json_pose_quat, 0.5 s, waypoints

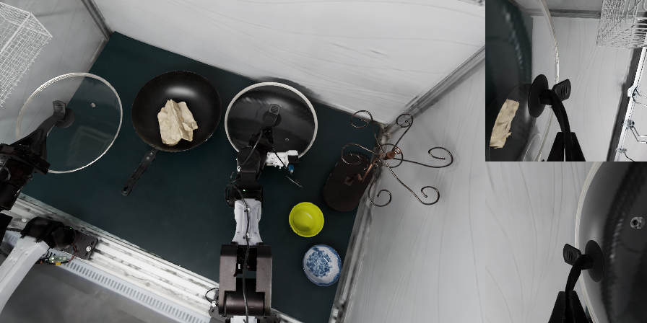R 519 -183 173, 97 -2 -23, -23 -1 -97, 5. L 247 345 292, 97 18 -16, 15 7 99, 5. Camera 174 -233 939, 28 11 -95, 36 -93 0
{"right": {"position": [0.519, -0.183, 0.173], "rotation": [0.431, -0.553, 0.555, -0.448], "gripper": 0.005}, "left": {"position": [0.247, 0.345, 0.292], "rotation": [0.426, 0.474, 0.596, 0.489], "gripper": 0.005}}

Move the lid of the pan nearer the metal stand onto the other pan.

{"right": {"position": [0.518, -0.181, 0.209], "rotation": [0.461, -0.530, 0.543, -0.460], "gripper": 0.000}, "left": {"position": [0.249, 0.345, 0.304], "rotation": [0.439, 0.466, 0.582, 0.501], "gripper": 0.000}}
